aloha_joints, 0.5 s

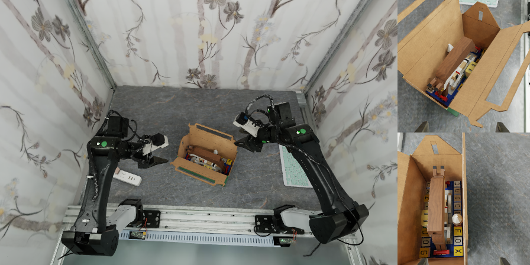R joints 20 75 80 -59 -33 -38, 270 -110 273, 27 67 -69, 93 -37 1, 56. L joints -1 61 72 -78 52 69, 189 172 277, 21 -78 -59, -98 -20 -8, 55. Camera -122 33 974, 50 2 -86, 4 -100 0
[-0.022, 1.068, 1.252, -1.361, 0.907, 1.203, 0.58, 0.345, 1.312, 1.399, -1.025, -0.570, -0.661, 0.59]

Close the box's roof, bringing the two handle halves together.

[-0.024, 0.894, 1.132, -1.353, 0.895, 1.586, 0.59, 0.342, 1.290, 1.407, -1.023, -0.590, -0.660, 0.59]
